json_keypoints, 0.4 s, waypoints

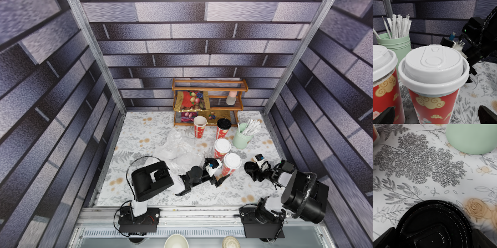R 249 -340 23, 65 38 -65, 50 -86 0, 85. L 198 -122 138, 41 -91 -9, -91 -41 0, 94. Camera -125 69 899, 64 0 -77, 0 -100 0
{"right": {"points": [170.2, -385.6, 100.8, 222.3, -294.2, 22.7, 275.1, -384.9, 22.4]}, "left": {"points": [149.3, -13.1, 149.0, 146.3, -145.6, 138.0, 250.6, -98.5, 138.2]}}

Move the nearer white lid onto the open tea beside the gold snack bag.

{"right": {"points": [166.8, -386.0, 138.9, 218.4, -294.2, 60.9, 271.8, -385.2, 60.4]}, "left": {"points": [172.6, -54.2, 137.3, 169.7, -187.1, 133.1, 274.3, -139.9, 133.2]}}
